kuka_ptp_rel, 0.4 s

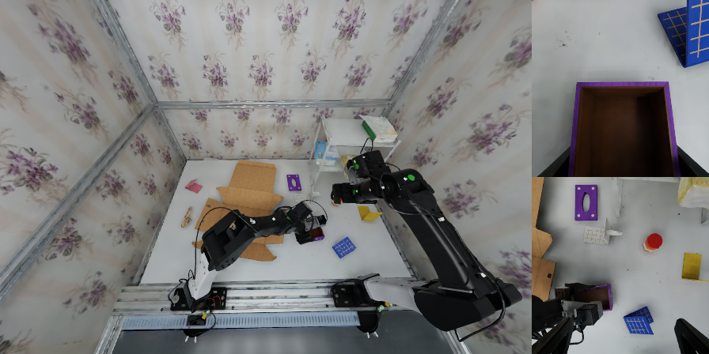R joints 15 77 90 -77 6 13, 285 -246 269, 46 1 -89, 0 -100 -1, 93. L joints -57 121 78 -10 17 20, 243 -154 27, 7 -63 -77, -99 -13 1, 73. Camera -56 59 788, 64 -1 -77, -2 -100 1

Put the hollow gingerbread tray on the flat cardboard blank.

L: PTP_REL {A1 0.28, A2 -3.42, A3 2.18, A4 -5.15, A5 -0.35, A6 -0.62}
L: GRIP(67.0)
